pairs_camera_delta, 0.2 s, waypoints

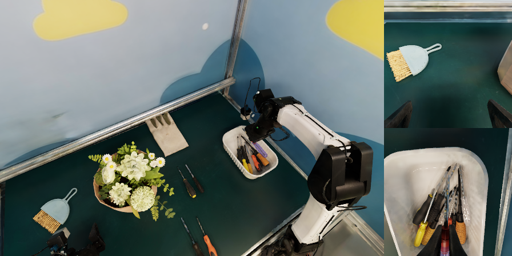R 260 44 769, -7 45 89, 91 -35 24, 12. L -371 354 589, -40 -41 82, 89 -38 24, 92. Camera 762, 1 -58 -82

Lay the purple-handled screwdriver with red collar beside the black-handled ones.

R: position x=-58 y=+41 z=-48 rotation rx=-1.7 ry=-1.5 rz=-2.7 grip=-12 | L: position x=+0 y=+0 z=+0
